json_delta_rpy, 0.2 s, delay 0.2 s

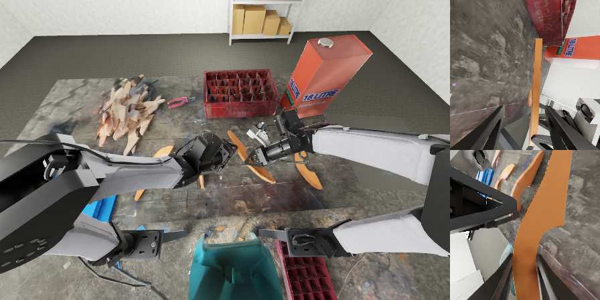R 270 -99 174, 0 67 -74, 51 -64 -57, 34. L 307 -25 168, 51 -61 -61, 38 -48 79, 63. Camera 50 9 683, 46 -2 -89, -1 -100 2

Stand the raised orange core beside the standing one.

{"right": {"position": {"x": -0.7, "y": 0.2, "z": -0.3}, "rotation": {"roll": 0.2, "pitch": 0.1, "yaw": 0.0}, "grip": 0.00}, "left": {"position": {"x": -0.3, "y": -0.5, "z": 0.3}, "rotation": {"roll": -0.1, "pitch": -0.1, "yaw": 0.2}, "grip": 0.70}}
